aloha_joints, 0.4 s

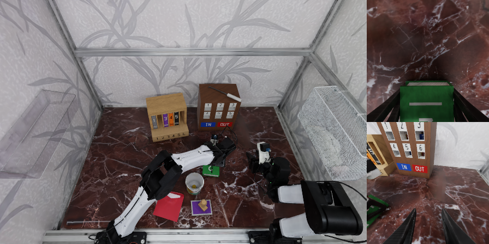R joints -4 84 12 53 -18 -6, 350 -279 87, 92 23 -31, 24 -97 0, 49. L joints -54 135 106 -42 -19 -43, 356 -88 22, 45 -6 -89, -14 -99 0, 79. Camera -119 59 889, 64 0 -77, -1 -100 0
[-0.935, 2.352, 1.853, -0.735, -0.329, -0.748, 0.85, -0.067, 1.472, 0.211, 0.923, -0.306, -0.097, 0.52]

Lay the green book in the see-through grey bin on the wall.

[-0.934, 2.305, 1.953, -0.880, -0.322, -0.749, 0.41, -0.067, 1.472, 0.211, 0.923, -0.306, -0.097, 0.53]
